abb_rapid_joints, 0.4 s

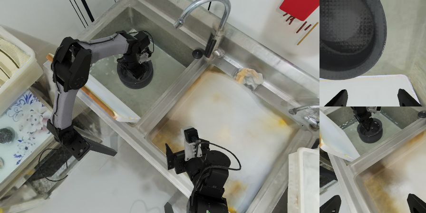R joints 28 71 56 -28 -27 -15, 272 -74 277, 35 71 -61, 84 -53 -13, 91. L joints 2 130 97 -58 4 2, 421 312 60, -3 -6 -100, -1 -100 6, 68. Camera 165 -77 901, 24 21 -95, 66 -75 0
T_ROB_R: MoveAbsJ [27.6,70.7,55.9,-28.0,-27.1,-14.9], vmax, fine, tool0;
T_ROB_R: g_MoveTo 91.2;
T_ROB_L: MoveAbsJ [1.6,130.5,97.4,-58.3,3.7,1.7], vmax, fine, tool0;
T_ROB_L: g_MoveTo 67.8;

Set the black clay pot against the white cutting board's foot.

T_ROB_R: g_MoveTo 92.0;
T_ROB_L: MoveAbsJ [-0.4,136.7,101.1,-52.3,2.9,-1.4], vmax, fine, tool0;
T_ROB_L: g_MoveTo 67.4;
